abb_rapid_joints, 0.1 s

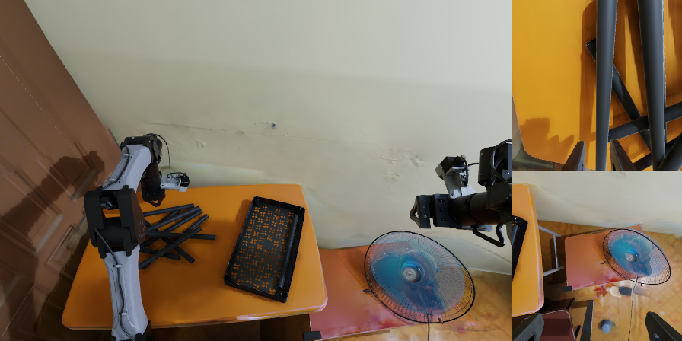R joints -12 77 100 -83 -5 -11, 283 -353 310, 49 -1 -87, 0 -100 1, 92. L joints 10 131 122 -80 -6 76, 438 404 89, -2 11 -99, -92 -39 -3, 23. Camera -85 34 819, 68 4 -73, 6 -100 0
T_ROB_R: MoveAbsJ [-12.5,77.1,99.8,-83.2,-5.0,-11.1], vmax, fine, tool0;
T_ROB_R: g_MoveTo 92.0;
T_ROB_L: MoveAbsJ [9.7,131.0,122.3,-80.3,-5.6,76.2], vmax, fine, tool0;
T_ROB_L: g_MoveTo 22.8;

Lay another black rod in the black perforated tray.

T_ROB_L: MoveAbsJ [10.1,131.1,120.9,-80.3,-6.6,77.0], vmax, fine, tool0;
T_ROB_L: g_MoveTo 22.2;
